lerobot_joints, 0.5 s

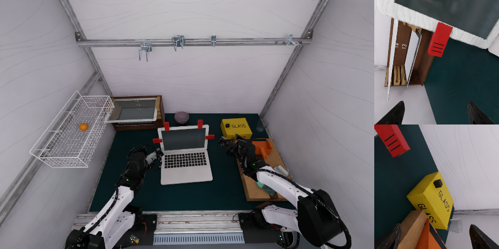R joints 21 69 34 10 18 -55, 367 -217 175, 92 3 -39, 37 -43 83, 80. L joints -13 51 23 2 -15 61, 313 281 152, 90 7 -42, -37 -36 -86, 75. Camera -134 52 890, 66 0 -75, -1 -100 0
{"right_j1.pos": 20.6, "right_j2.pos": 69.3, "right_j3.pos": 34.2, "right_j4.pos": 10.4, "right_j5.pos": 17.6, "right_j6.pos": -55.3, "right_grip.pos": 85, "left_j1.pos": -12.7, "left_j2.pos": 50.7, "left_j3.pos": 22.5, "left_j4.pos": 1.7, "left_j5.pos": -15.3, "left_j6.pos": 60.8, "left_grip.pos": 80}

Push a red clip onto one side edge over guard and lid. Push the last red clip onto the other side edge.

{"right_j1.pos": 0.8, "right_j2.pos": 65.0, "right_j3.pos": 49.3, "right_j4.pos": -21.0, "right_j5.pos": -0.7, "right_j6.pos": -27.5, "right_grip.pos": 100, "left_j1.pos": 1.3, "left_j2.pos": 44.5, "left_j3.pos": 38.1, "left_j4.pos": -38.4, "left_j5.pos": -2.0, "left_j6.pos": 33.4, "left_grip.pos": 100}
